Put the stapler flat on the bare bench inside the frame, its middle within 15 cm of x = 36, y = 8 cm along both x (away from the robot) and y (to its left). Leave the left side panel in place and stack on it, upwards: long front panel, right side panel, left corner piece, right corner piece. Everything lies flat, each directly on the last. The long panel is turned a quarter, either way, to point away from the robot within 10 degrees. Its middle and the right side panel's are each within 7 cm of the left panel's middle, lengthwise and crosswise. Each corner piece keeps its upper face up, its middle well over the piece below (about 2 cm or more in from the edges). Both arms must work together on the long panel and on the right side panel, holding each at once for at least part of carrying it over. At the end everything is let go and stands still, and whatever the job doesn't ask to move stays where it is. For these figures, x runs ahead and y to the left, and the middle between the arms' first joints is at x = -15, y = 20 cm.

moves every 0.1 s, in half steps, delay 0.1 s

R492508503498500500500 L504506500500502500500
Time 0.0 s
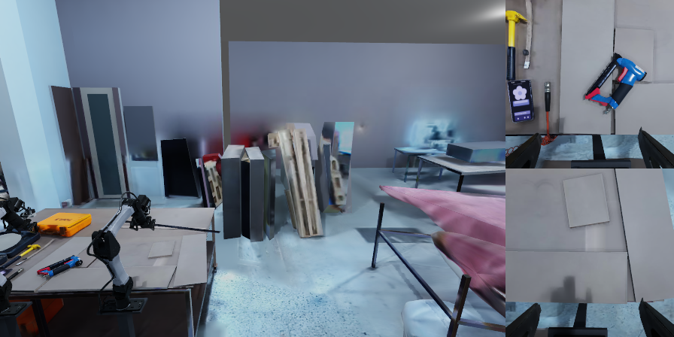C513 R335673578497588548600500505092 L159675572499588547600499504092

R485516507496500500500 L508514501502506500500
R465536512490500499500 L516524504504510498500
R452548521486502499500 L526524505510516499500
R460544518486504499500 L528512501510516499500
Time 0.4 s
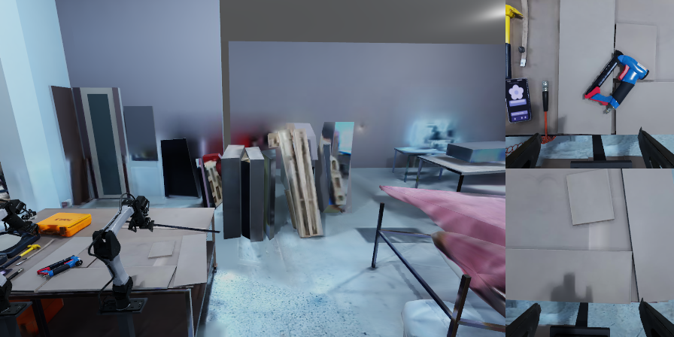C513 R331676578496589545600501507092 L159680573500589545600498503092

R464546520486506499500 L532514501512518499493
R460548522486508497500 L532518505512520499493
R447556523484506496500 L536528504512522497500
R464544518488506497500 L530516501510518497500
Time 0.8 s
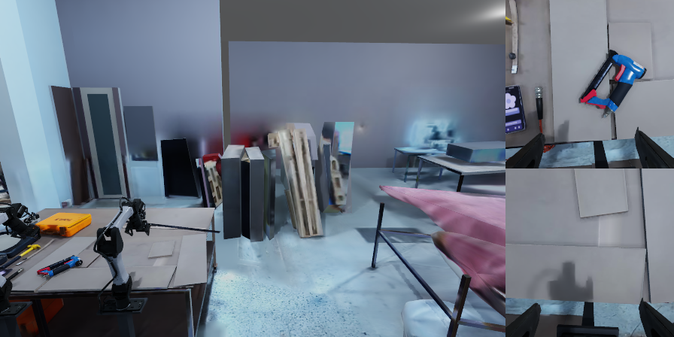C513 R323685581496593536600501508092 L162685573503588548600498496086

R464542518488508497500 L534518502510522497500
R460544520488508497500 L538522506514524497500
R445556524484506498500 L544534507514528497500
R462544518486506497500 L536522502510522497500
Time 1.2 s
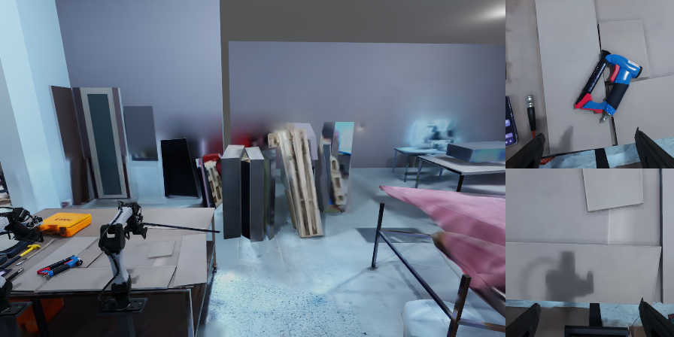C513 R316693584497596528600501507092 L166691574508586551599498488086

R462544518488506497500 L536522502510524497492
R456546520488504497500 L540524506512524497492
R443556524484502498500 L546534505513528495500
R458542520488504499500 L536522502511522495500
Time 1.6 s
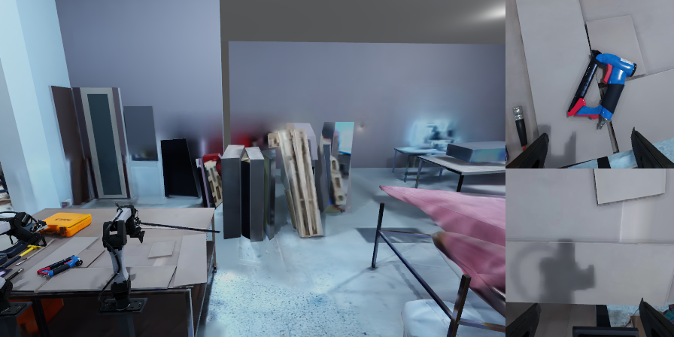C513 R307704587499599516600500506092 L171699575515584552597497477078

R457536524492504499500 L536522502511522495495
R449532529494504499500 L540524506514524497495
R436542534490502501500 L546534505514528497500
R449528531494502501500 L536522502510522497500
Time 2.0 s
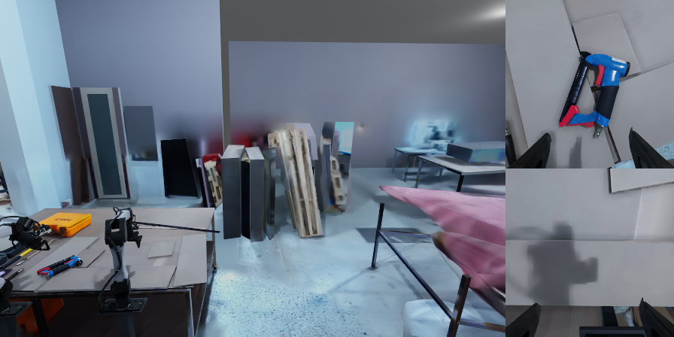C513 R302712588501600507600499505092 L175705576520582554595497469074

R449524531496502504500 L534524502511522495500
R440524534496502504500 L538526506513524495500
R428538537490502503500 L544540505513526495500
R443532524492502503500 L536526502510522497500
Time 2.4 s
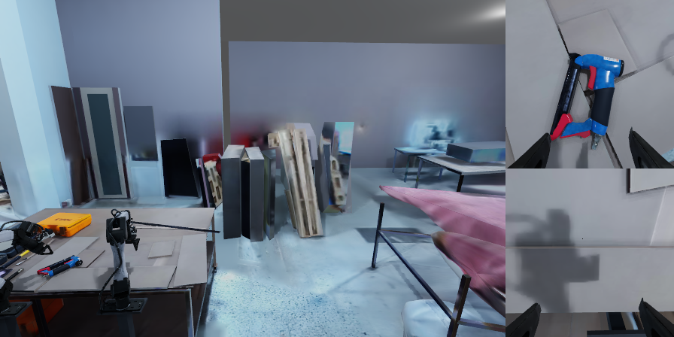C513 R295719592503600501600497505092 L179712576525580555592498461074

R445534522491502505500 L532528501508520497494
R441532526491502505500 L531534507508518497494
R431544529487502505500 L535548508506520497500
R444536518490502503500 L530538503502516496500
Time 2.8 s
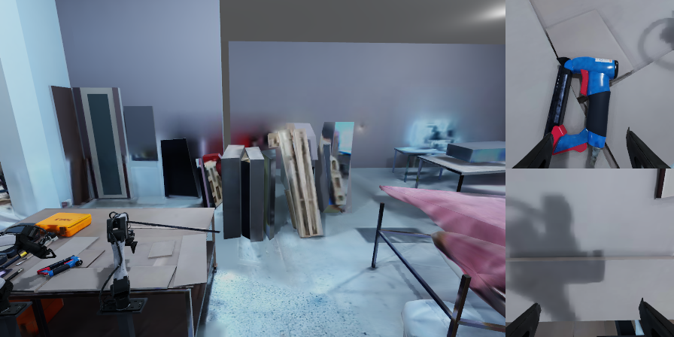C513 R288727595503600493600497505092 L183718577530577556589499454069

R450540515491502505500 L526542503502514496500
R456540518495502506500 L525542509506512497500
R456542518495500506500 L526546505502512496500
R462546514 L522542500500510496500
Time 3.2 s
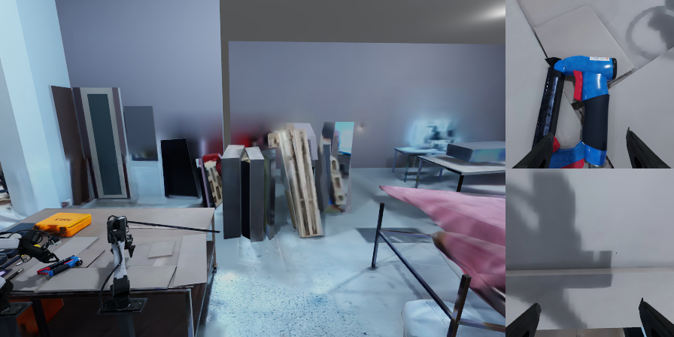C513 R283736596504599486600497504092 L185726579532576556586500450069

R468540515 L520528504502510496500
R474530513 L518522504502508496500
R479528504 L518518502502508496500
R484532496 L516514502502508496500
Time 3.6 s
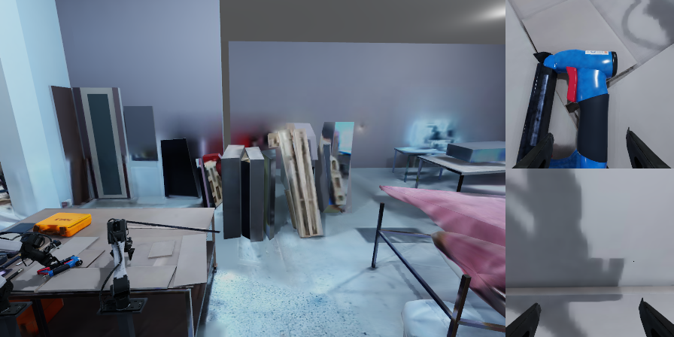C513 R280742599502599487600499504092 L186732579534576555586500448069

R487532493494500499500 L516510500502508496500
R487530493 L514508501502506498500
R487528493 L514508501502506498500
R486526495 L514510503502506498500
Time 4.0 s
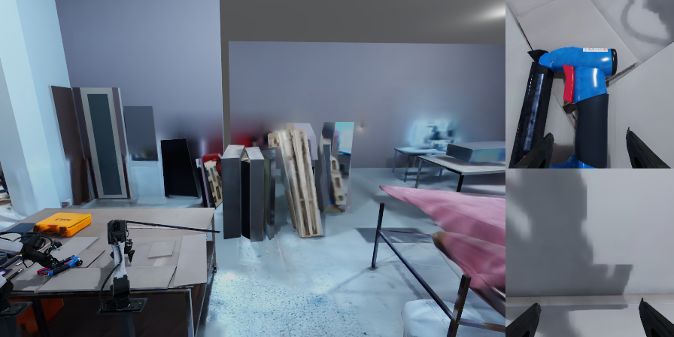C513 R279745599502599486600498504092 L187734579534576555585499448069

R489528493 L512512503
R489524493 L512508501
R489518491 L510502501
R489514493 L510498501
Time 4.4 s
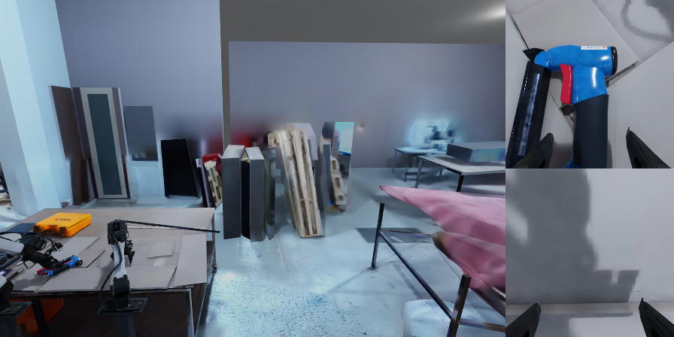C513 R279748599502599486600498504092 L187736579535576554585499447069

R488512495 L510498503
R488512495 L510498503
R488512495 L510498503
R490508495 L508498501
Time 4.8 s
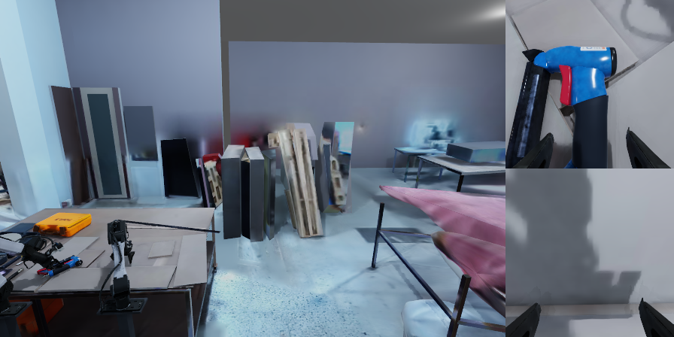C513 R279748599502599485600498504092 L188736580535576555585500447069

R494504497 L506498501
L504498498
hold
hold
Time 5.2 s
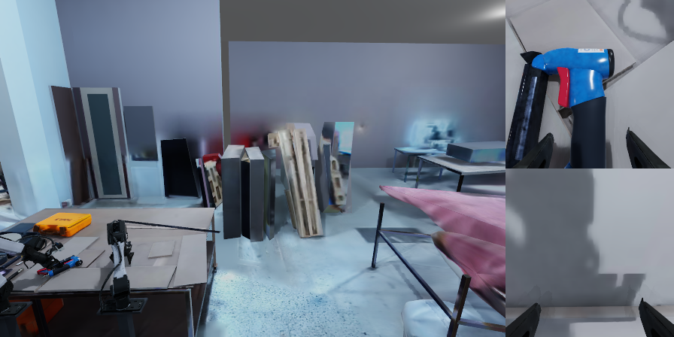C513 R278749598502599485600499504092 L188736580536576555584499446069

hold
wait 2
L503510506
L507520511500498500500
L511544513
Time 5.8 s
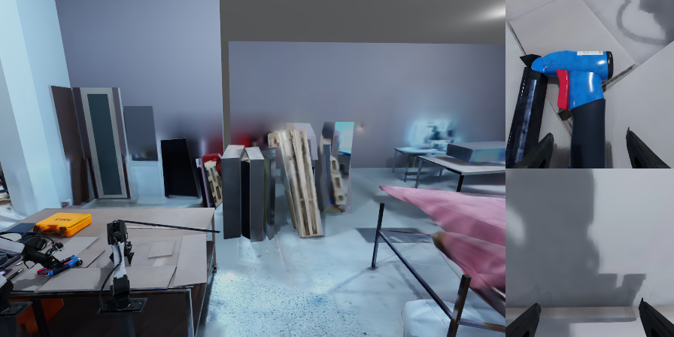C513 R278749598502599485600499504092 L189736581537574556583500444069

L511562513494494499500
L505562509492492499500
L498554502492490501500
L494532499494490501460
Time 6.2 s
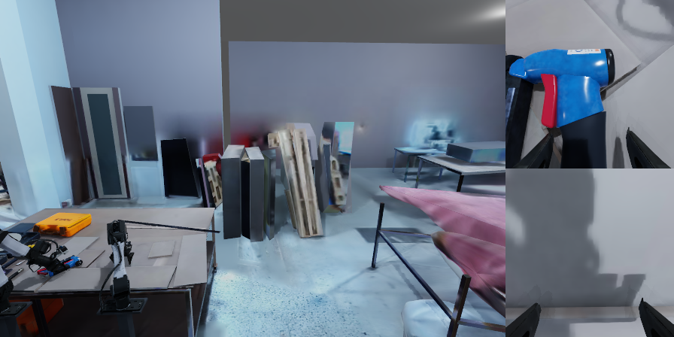C513 R278749598502599484600499504092 L192744583538574555582500443069

L492518499494490501460
L501512492492496495460
L501512492492496495460
L501512492492496495460
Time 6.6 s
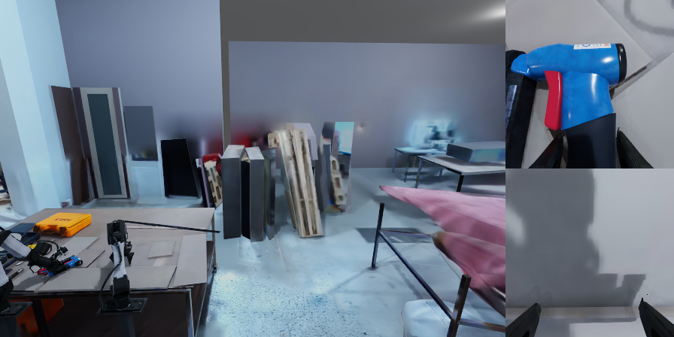C513 R278749598502599484600499504092 L191746584535574557584502445050

L501512492492496495490
L501512492492496495490
R499502494 L501498494492496495490
R499506486 L500486496492496495490
R499508470498498500500 L504456504494496495490
R499504456496498500500 L505426515496496496490
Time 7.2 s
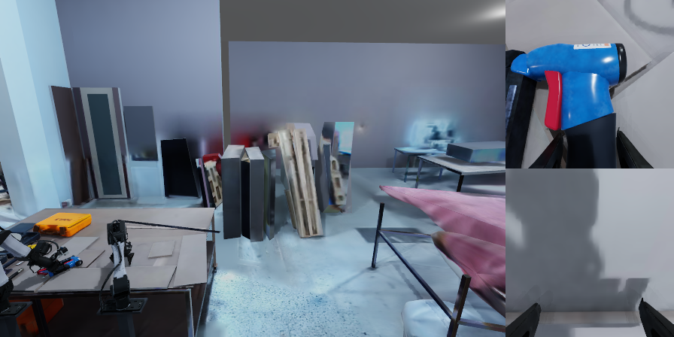C513 R278751598502599485600499504092 L191745584535575555584501445050

R496490465 L504428521502496496490
R495492455494498501500 L519418550511494495490
R495494449492498501500 L533402574515492493490
R497494455494498501500 L531404574517492494490
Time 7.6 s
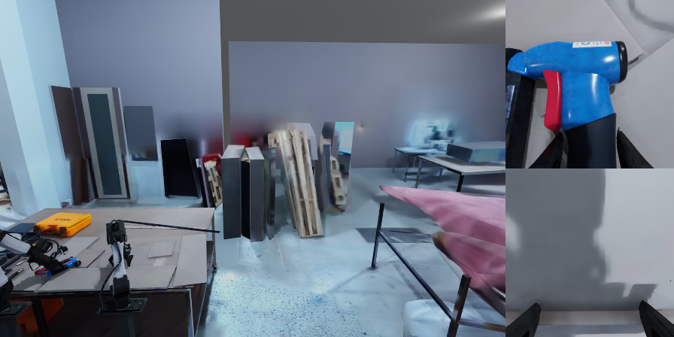C513 R278752594501599484600499504092 L191743581533581548584497446050

R495496449490496501500 L542408595523494492490
R497496435486496501500 L548410614527492493490
R496496437486496501500 L535412606527490495490
R496496437484496500500 L523412591529492493490
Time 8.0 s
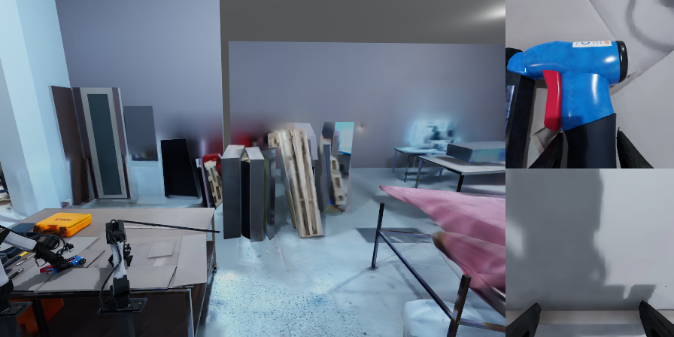C513 R278752594501599487600500504092 L198742585533583545585495447050

R495498431482496500500 L528412599529490495490
R496498423482496500500 L544414619530488497490
R496498425480496500500 L541414613531490495490
R493498433482496502500 L527412591531492493490
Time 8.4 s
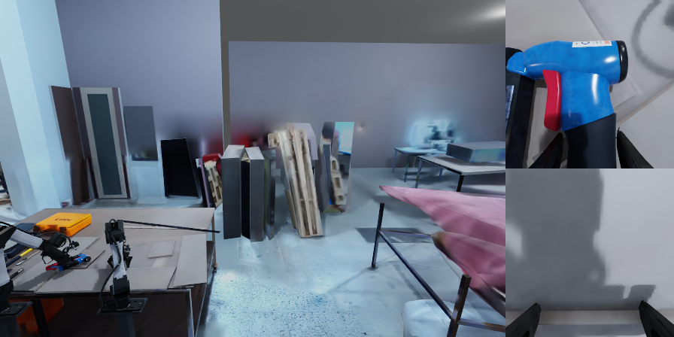C513 R278752591501599486600499504092 L202742591531584545586495449050

R495498433482496502500 L530412598529488495490
R496498423482496502500 L544412619529486495490
R496498425482496502500 L541410611529488495490
R495498433482498502500 L527410589529490493490
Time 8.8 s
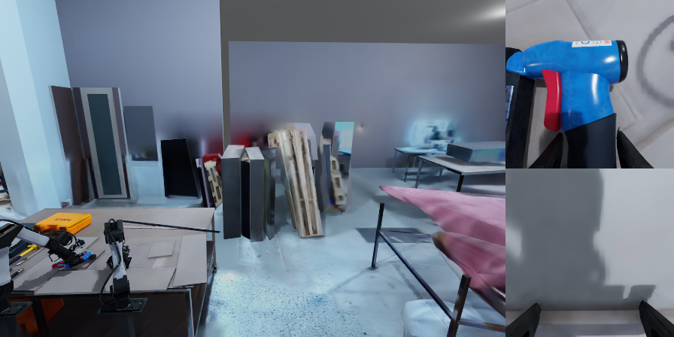C513 R278752588501599486600499504092 L207743598530584546587496451050

R495498433482498502500 L530410594529490493490
R498498425484498502500 L546410615529488495490
R498498427482498502500 L543410607529488495490
R495498431482498502500 L531408586529490493490
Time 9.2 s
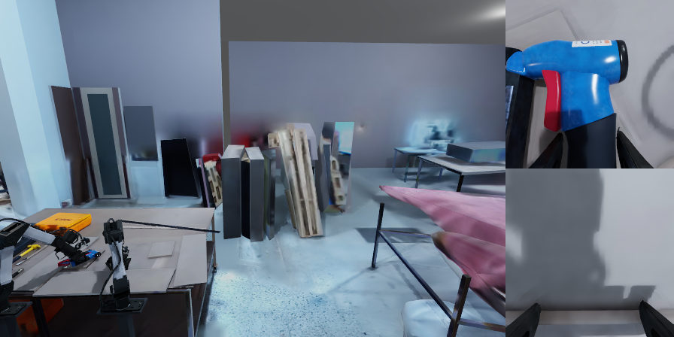C513 R278752586501599486600500504092 L212743604529584547588496453050

R497498431482498502500 L535408590529488493490
R498498423482498502500 L551408610529488493490
R498498427482498502500 L546410603529488493490
R497498433482498502500 L533408584529490493490
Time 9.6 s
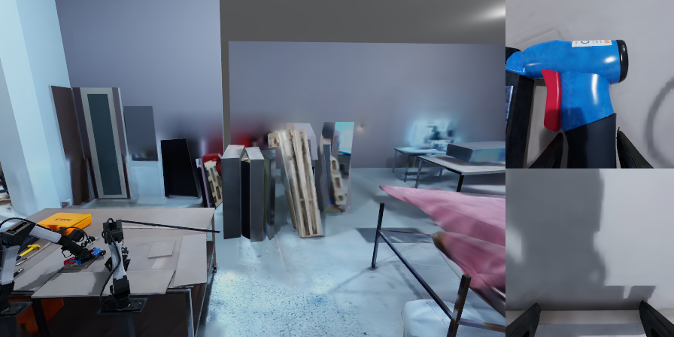C513 R279752583501599486600500504092 L217743610527583548589497455050

R497498435482498502500 L541408585527490493490
R497498431484498502500 L558408603527488493490
R497498433482496502500 L552408598527488493490
R497498435482496500500 L538406578527490491490
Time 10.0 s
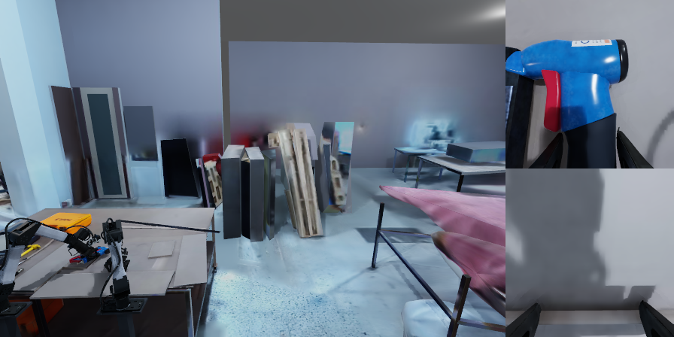C513 R279752581501599486600500504092 L223744616526583549590498456050

R495496447484496500500 L544406579527488493490
R497496451486498501500 L560408595527486493490
R497496453486498501500 L559408593529488493490
R497490468490498501500 L567406587529488491490
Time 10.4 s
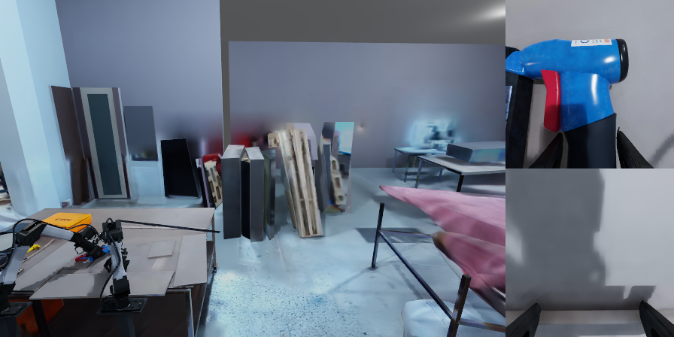C513 R279752581501599486600500504092 L229745621524584549591499458050

R500486482494498499500 L573406586527486491490
R500486484 L562404583527486491490
R498470500498498500500 L572406578527486489490
R499456514 L579408573527486491490
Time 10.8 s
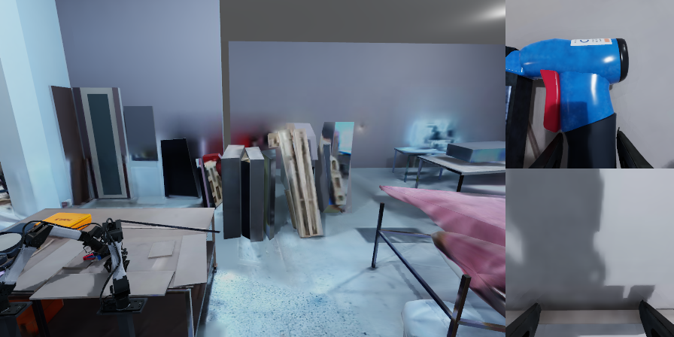C513 R279751580501599485600499504092 L237746626522584550592500461050

R498460518 L569408570527486489490
R524462521506510501489 L574410562527488489490
R553464516506522499489 L575410556525486489490
R565460509506528499495 L572410560526486487490
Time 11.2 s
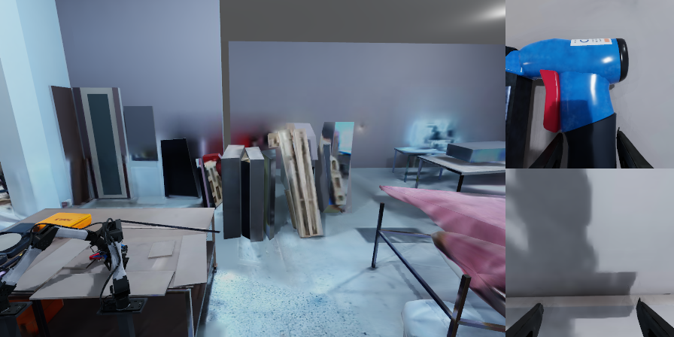C513 R279747582502599484600498502084 L246747629519584551593502463050

R580454506508534499489 L578416558526486487490
R586450507512536497489 L581422557526486485490
R580456506510534497494 L573426554526486487490
R584466509511534495489 L558442544523488490490
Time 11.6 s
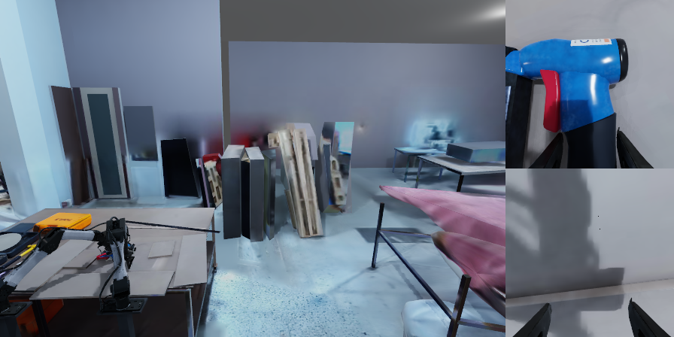C513 R291744583500599485599498485071 L257749633519583553594501465050

R588472507511536493489 L546458541521488492490
R584476507511534493495 L534466540521488492490
R588476509513534493489 L527480535519488494490
R591478512513536493490 L521494530515490495490
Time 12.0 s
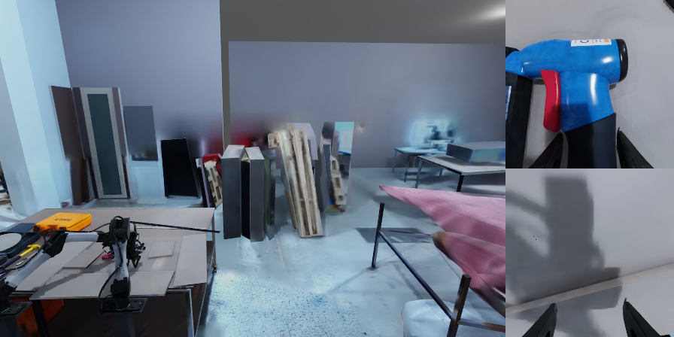C513 R303743584499599487594497467058 L263749635520580556594500466050

R586478507513532491495 L519500526513492495490
R588480507513534491489 L514506522510492497490
R590478507513536491489 L510512517508494497490
R584478507511534491495 L508516515506494499490
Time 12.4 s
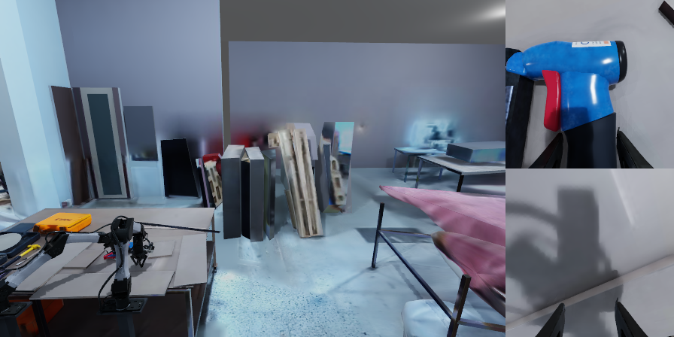C513 R315742585499600490587496451042 L265749637520578560595501468050

R588480505511534491489 L507518513504494498531
R590480505511534491489 L503516510504494498531
R584480503511532491495 L503518508502494498524
R586480503511534491490 L499514508502494500500
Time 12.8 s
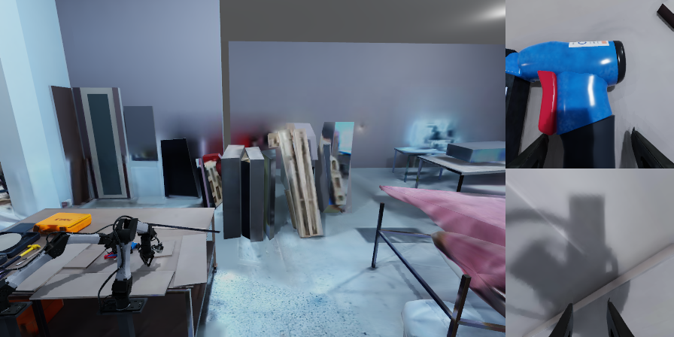C513 R328742587499600493576496435029 L267750638521576561595500468079

R588478503511536491490 L495516508500494500500
R584478503509534491494 L495518508500494500500
R588478505509534489489 L495520508500494500500
R591478512511534489490 L495520508502494500500
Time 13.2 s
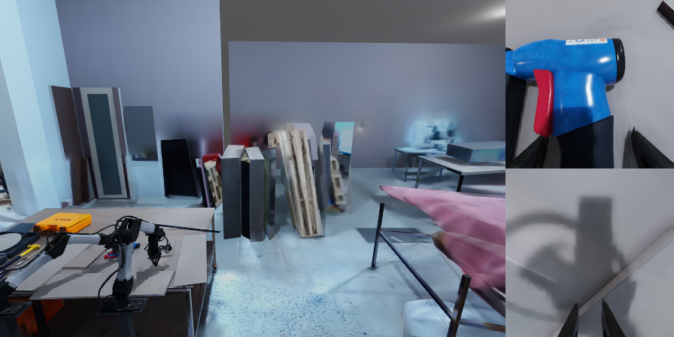C513 R341743587500600495562496421013 L267751638521576561595500468079

R587478513511532489500 L495522508502494500500
R591488518511532489500 L494522503500494502500
R586498519509528489500 L492522503500494502500
R581504514507524491500 L494522503500494502500
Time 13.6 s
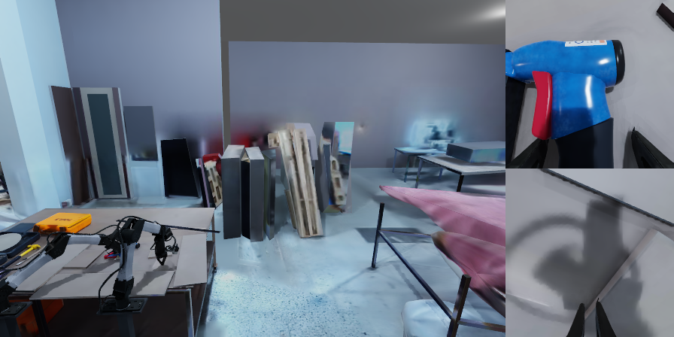C513 R352742589502600499549498413009 L267752638521576562595500468079

R567512509505516492491 L492522503500494502500
R553512510505510492491 L492522503500494502500
R545514509503506492500 L494522503498494502500
R540512506501504492500 L492520503498494502500
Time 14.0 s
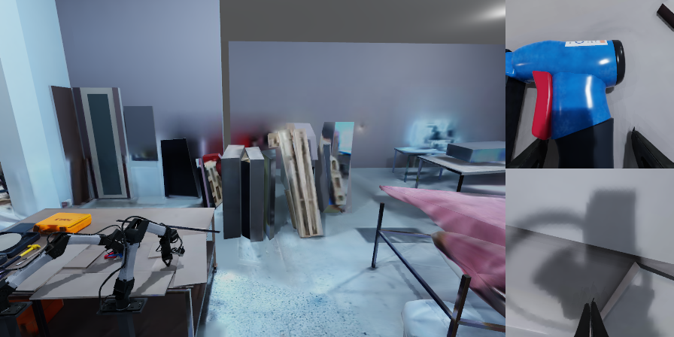C513 R360746590503600500541499409000 L267752638521575563595500468079

R536508504501502492500 L494520503
R532502503503500494500 L494518501
R530502503503498494500 L494518501
R530504501501498494500 L494518501
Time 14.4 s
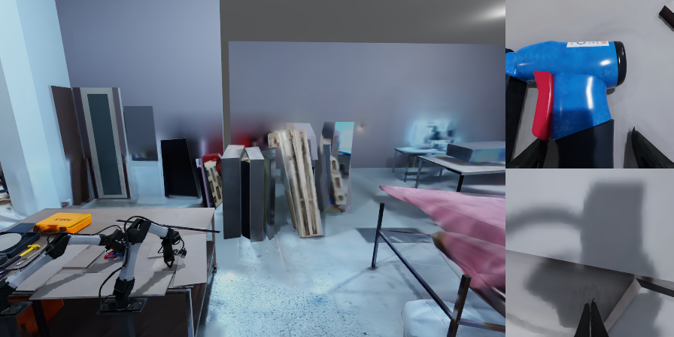C513 R363749590503600501539500408000 L267752638520575564595501470079

R526508501 L494518499
R526506501 L494518499
R524500501501498494500 L496518500
R522496500501498494500 L496518498
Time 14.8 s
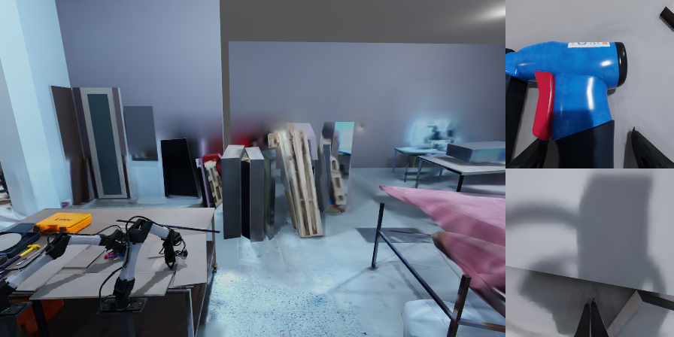C513 R364752591503600501539499408000 L267752639519574564595501470079

R520494500501498494500 L496518498
R518492500501498494500 L494518497
R518492500501498494500 L494518497
R518492500501498494500 L494518497
R516492500 L496518498
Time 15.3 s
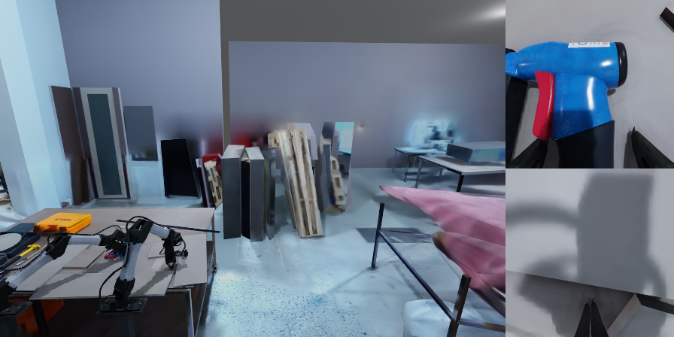C513 R365752590503600500540499408000 L267752639519574564595501470079

R512492503 L496518498
R508492505 L496518498
R506494505 L496518498
R504494504 L496518498
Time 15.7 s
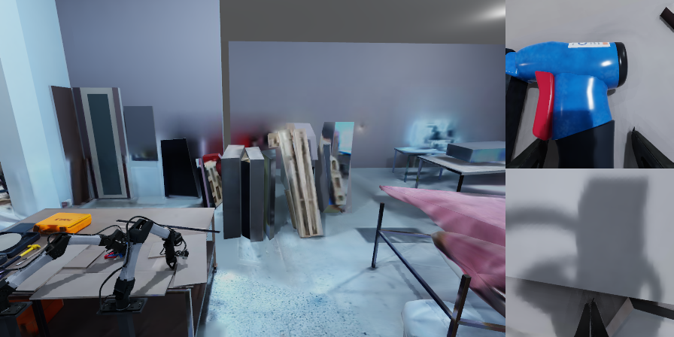C513 R366752590505600500540498408000 L267752639519574564596501470079

R502494504 L494518497
R500494504 L494518497
R500496502 L494518497
L496518498
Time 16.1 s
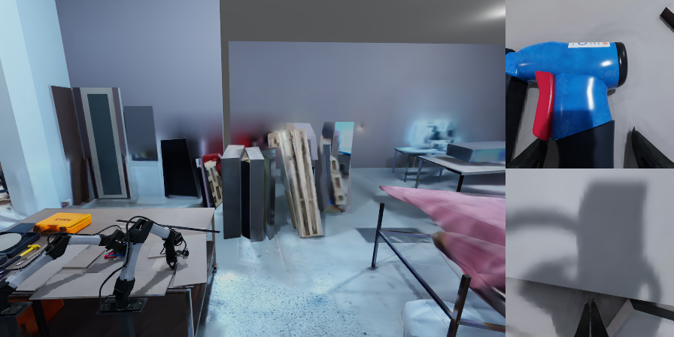C513 R367751590506600501540498409000 L267752639519574564596501470079

L496518498
L496518498
R504500502 L494506495
R510504503 L494494495
R517504506 L493464491
R524506504500502498500 L493434489
R520510502 L495422491
R516514498 L493394487504504500500
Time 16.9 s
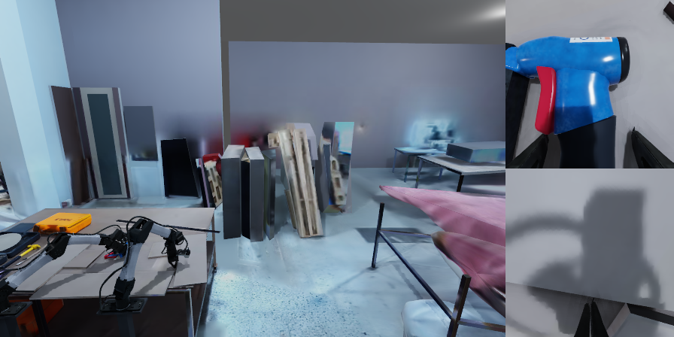C513 R370750592507600503539500408000 L266752637517577561596502471079

R516516498496500500500 L494368481510506499500
R516514498 L495346475514508499500
R516514498 L502352484516508498500
R524514499494500497500 L499354470524512501500
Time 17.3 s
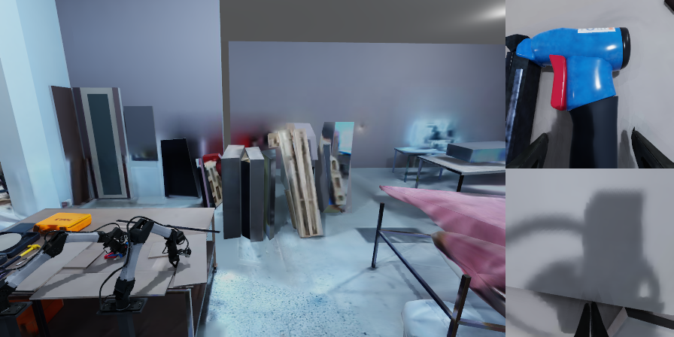C513 R371750592507600503539500408000 L264746634516579559595503470079

R530514497495502493500 L489372449527516509500
R532514497495502493500 L487388450523514510500
R535514496495502493500 L486382446527516513500
R525516495494500495500 L482378444531518513500
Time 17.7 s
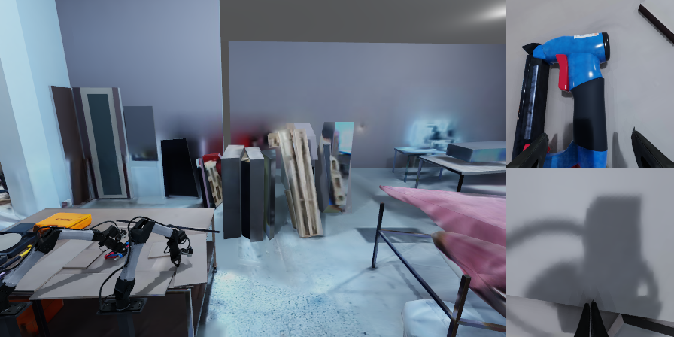C513 R375749593509599504538500408000 L264738626517576563593509464079

R519516496494500497500 L476380439531518515500
R517516496494500497500 L479378433533520515495
R515516495 L479382429535520516495
R513516495 L478390423534520520500
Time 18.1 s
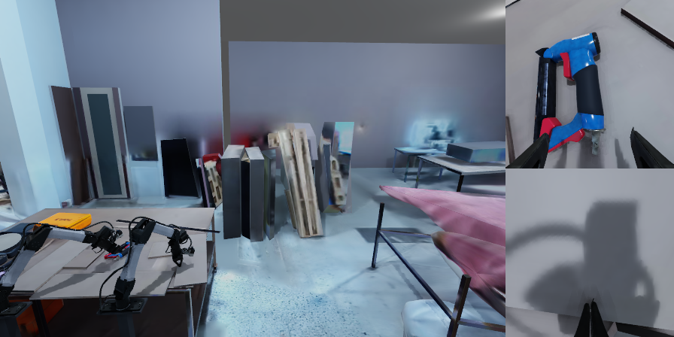C513 R378749593512599503538499407000 L261731615518571568588519457076

R509516495 L482398420534520520500
R505518494 L484406418534520520500
R501518494494500501500 L484414420534520520500
R493518493494500503500 L486422420534520520495
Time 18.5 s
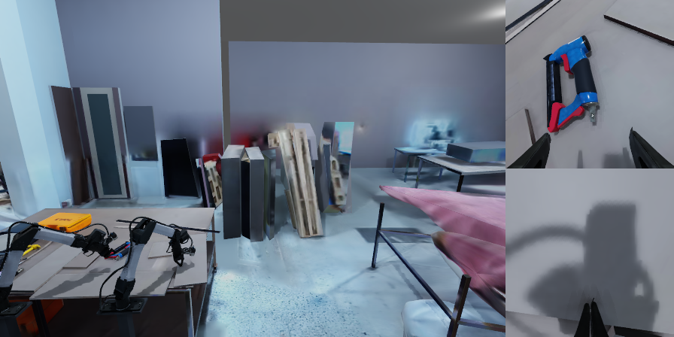C513 R379749593513599504538499407000 L261724602521564574580533450075

R487518493494498503500 L488430418532518519495
R481518492493498505500 L491434417532518519500
R469518489493498507500 L495440417532516519500
R459518486495498508500 L494444419532516519500
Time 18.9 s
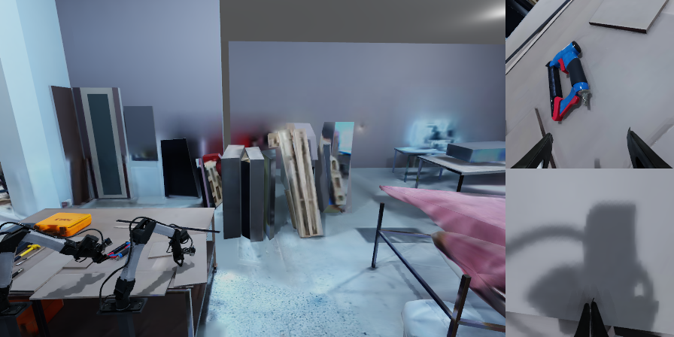C513 R379749593513599504538498407000 L262722587524557579569547445070

R447518484495498510500 L494448419532516517500
R447518484495498510500 L489448449527508511500
R443516484495500512500 L491452449525508511495
R439516484495500514500 L494454441527510511495
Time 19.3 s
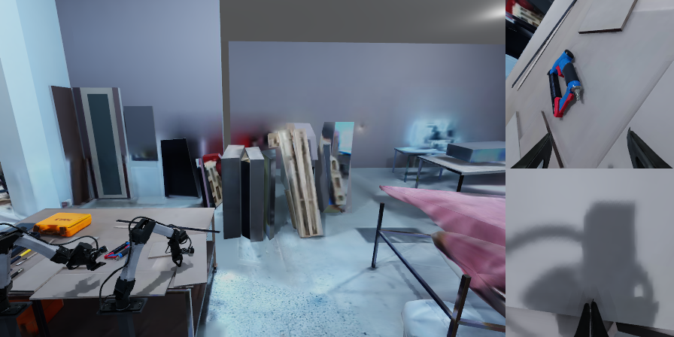C513 R377749593512599503539498408000 L264721574527550582557560445068

R434516481496498516500 L500458422529514515500
R440516482497498514500 L496456443523510510500
R448522482497500514500 L493456447525508509500
R455526485497500512500 L496456443527508509500
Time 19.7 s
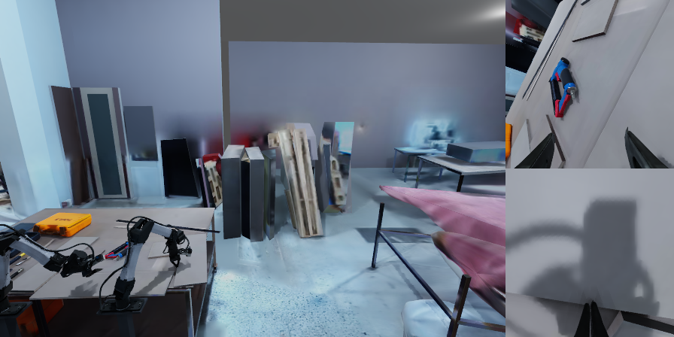C513 R373749592511599503539498408000 L266723563531545584547569445066

R457532483495500512500 L500460426529512513500
R457532483495500512500 L495460447523508508500
R457536483495500512500 L493464449523506508500
R457542483493500511500 L496466443525508511500
